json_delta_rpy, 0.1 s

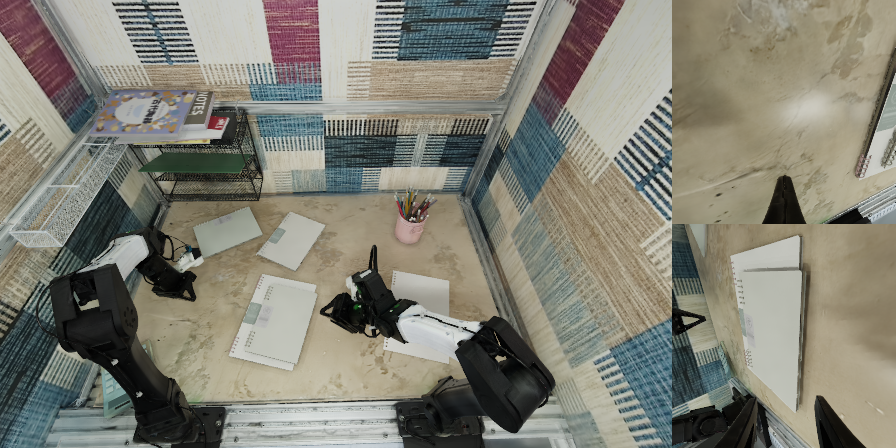R 233 -48 86, 24 73 -64, -17 -62 -76, 43. L 302 342 69, -8 -30 -95, -23 -92 31, 0. Camera -116 -61 905, 63 -1 -78, -2 -100 0

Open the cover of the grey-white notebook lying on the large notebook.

{"right": {"position": {"x": 0.3, "y": 2.8, "z": -0.3}, "rotation": {"roll": 1.1, "pitch": -0.2, "yaw": 0.1}, "grip": 0.45}, "left": {"position": {"x": 0.4, "y": -0.2, "z": 0.0}, "rotation": {"roll": 0.0, "pitch": 0.1, "yaw": 0.1}}}
